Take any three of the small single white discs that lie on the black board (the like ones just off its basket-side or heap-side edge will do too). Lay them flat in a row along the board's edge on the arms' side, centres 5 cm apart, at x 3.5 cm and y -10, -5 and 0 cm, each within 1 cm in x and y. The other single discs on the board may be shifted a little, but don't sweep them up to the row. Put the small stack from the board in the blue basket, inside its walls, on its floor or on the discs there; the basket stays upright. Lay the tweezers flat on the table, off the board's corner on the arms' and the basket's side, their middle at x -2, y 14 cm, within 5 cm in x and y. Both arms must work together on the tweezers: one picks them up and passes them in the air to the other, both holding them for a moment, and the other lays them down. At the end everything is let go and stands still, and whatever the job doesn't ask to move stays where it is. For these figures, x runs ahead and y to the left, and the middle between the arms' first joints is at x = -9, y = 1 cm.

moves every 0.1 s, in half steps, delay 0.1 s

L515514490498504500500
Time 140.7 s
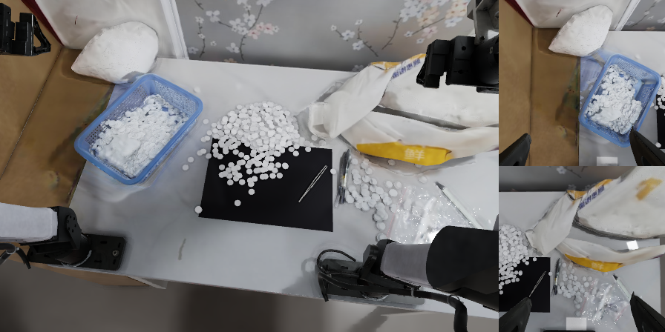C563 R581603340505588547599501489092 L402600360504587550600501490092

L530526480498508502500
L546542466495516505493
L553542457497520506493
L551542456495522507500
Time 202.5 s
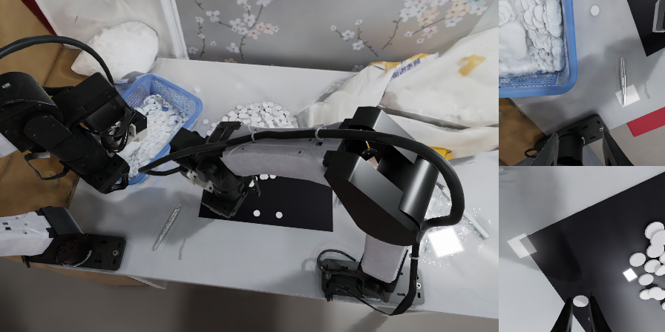C563 R489672312497600501549500587014 L435643315506600506580499440040

R513524490497500492500
R507518493497500494500
R506512497
R502506500
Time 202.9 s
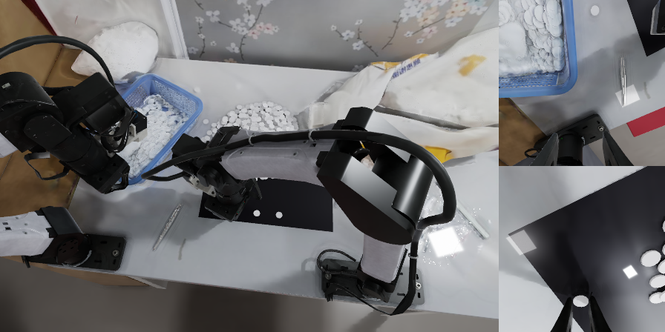C563 R490674310500600499549500587014 L435643315506600506580499440040

hold
hold
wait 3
R500500500500500500517
R500500500500500500517
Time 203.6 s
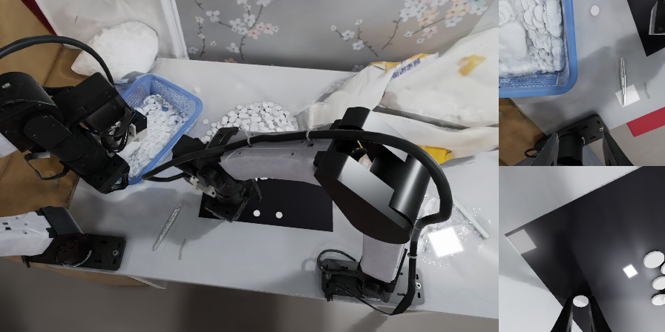C563 R490675310501600499549500587017 L435643315506600506580499440040

R500500500500500500510
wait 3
R502488500
R500474500
R504450502
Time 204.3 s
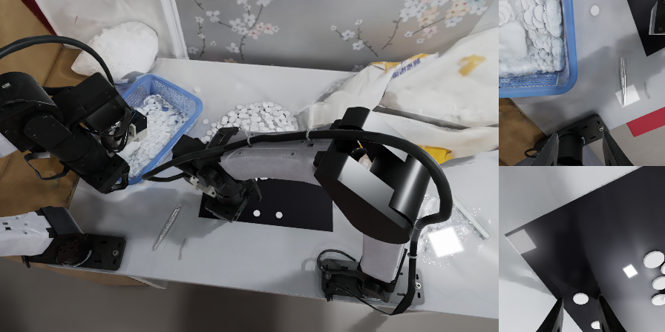C563 R491675310501600499549500587030 L435643315506600506580499440040

R502424504
R505388511505500509500
R514360516510500515500
R528352519510500517500
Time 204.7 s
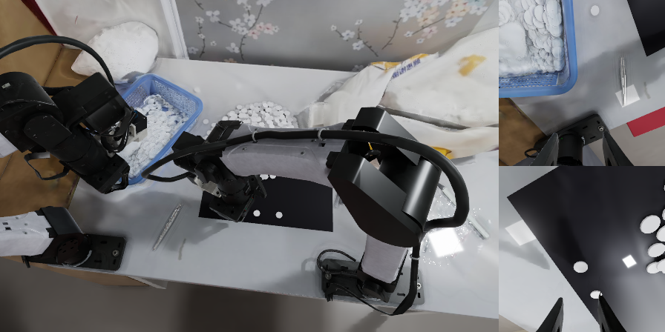C563 R496667308508600495549500587030 L435643315506600506580499440040

R539354521510498517500
R523398519508498513500
R504438518508496513500
R495468513505496509500
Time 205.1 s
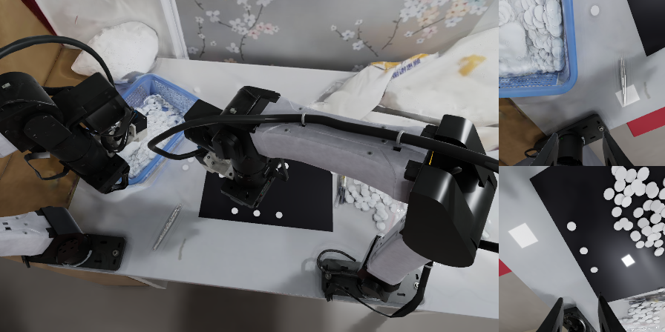C563 R501650309503600497550500586030 L435643315506600506580499440040

R499474510505496507500
R499474510505498505500
R499474510505498505500
R497476508505498507500
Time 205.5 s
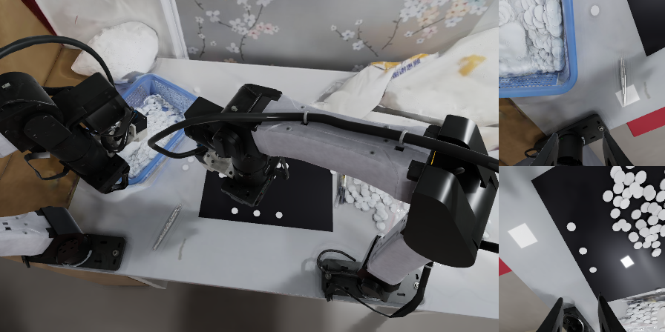C563 R501649309503600498550500587030 L435643315506600506580499440040

R497480506503498506500
R498488502
R498496500
hold
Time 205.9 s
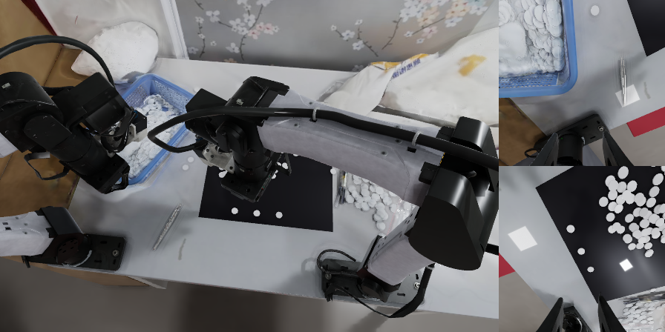C563 R501646310500600499549500587030 L435643315506600506580499440040

hold
hold
hold
hold
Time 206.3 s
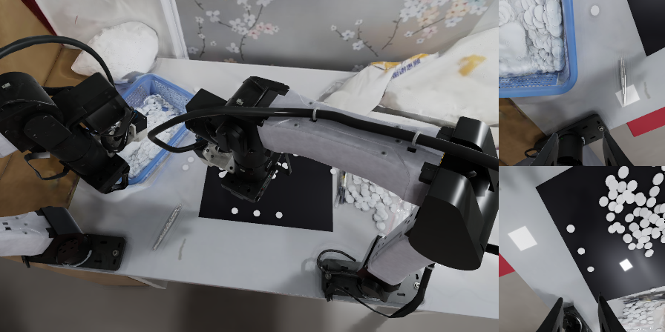C563 R501646310500600499549500587030 L435643315506600506580499440040

hold
hold
hold
hold
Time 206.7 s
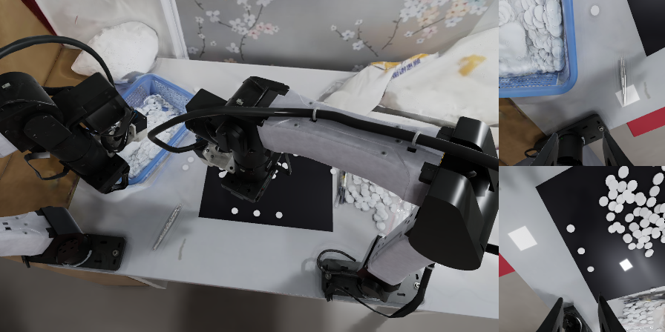C563 R501646310500600499549500587030 L435643315506600506580499440040

hold
hold
hold
hold
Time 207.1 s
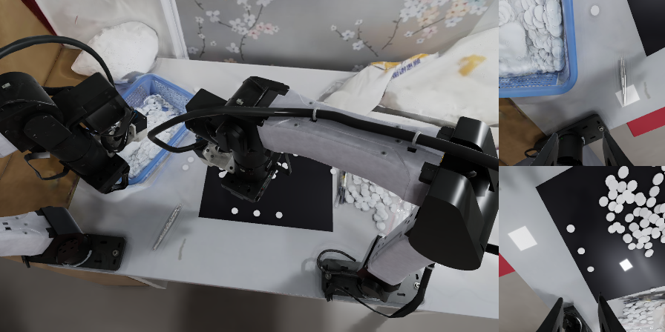C563 R501646310500600499549500587030 L435643315506600506580499440040

done
